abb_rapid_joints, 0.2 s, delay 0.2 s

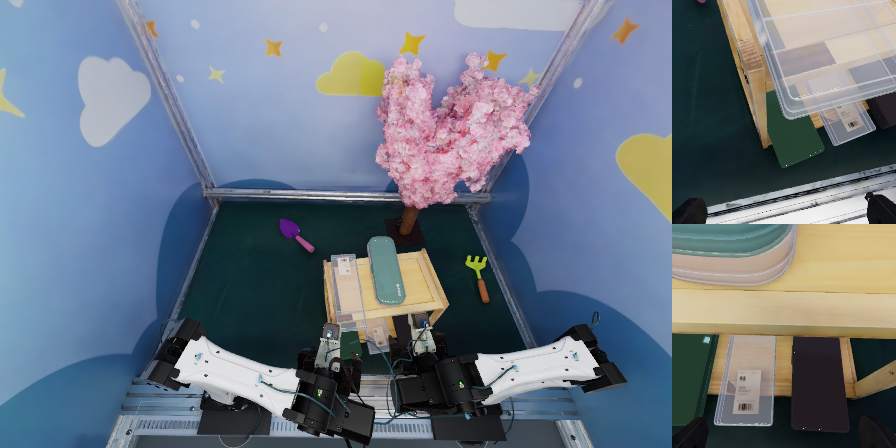R joints 98 59 44 -73 54 86, 113 -142 173, 79 13 -59, 18 -98 2, 91. L joints -105 81 68 -78 -46 -97, 60 50 199, 71 -18 -68, -17 -98 9, 92. Camera -123 57 899, 64 -1 -77, 1 -100 2
T_ROB_R: MoveAbsJ [97.9,59.2,44.2,-72.7,53.9,86.0], vmax, fine, tool0;
T_ROB_R: g_MoveTo 91.5;
T_ROB_L: MoveAbsJ [-104.5,81.2,68.5,-77.6,-46.4,-97.5], vmax, fine, tool0;
T_ROB_L: g_MoveTo 91.5;

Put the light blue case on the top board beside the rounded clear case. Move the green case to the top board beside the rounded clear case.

T_ROB_R: MoveAbsJ [92.4,62.3,59.2,-79.2,51.2,78.0], vmax, fine, tool0;
T_ROB_R: g_MoveTo 91.6;
T_ROB_L: MoveAbsJ [-106.9,93.1,65.9,-71.2,-47.2,-107.6], vmax, fine, tool0;
